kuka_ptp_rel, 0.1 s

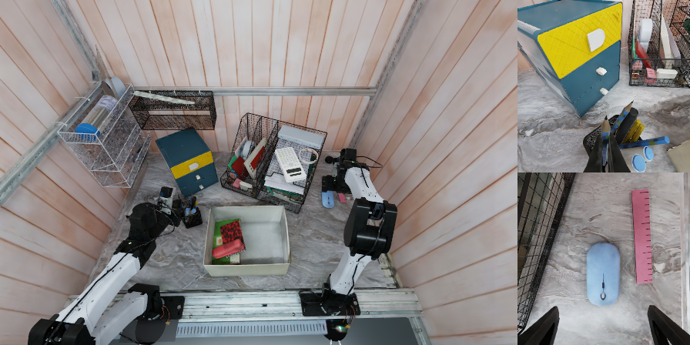R joints -12 106 85 -49 -1 -5, 420 -392 105, 34 -5 -94, -11 -99 1, 84. L joints -7 52 25 4 6 8, 323 246 171, 90 -22 -38, -27 -96 -10, 7. Camera -120 -55 886, 63 -1 -77, -2 -100 0

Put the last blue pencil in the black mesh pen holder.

R: GRIP(84.9)
L: PTP_REL {A1 0.16, A2 0.38, A3 -0.87, A4 1.28, A5 0.18, A6 0.06}
L: GRIP(3.9)
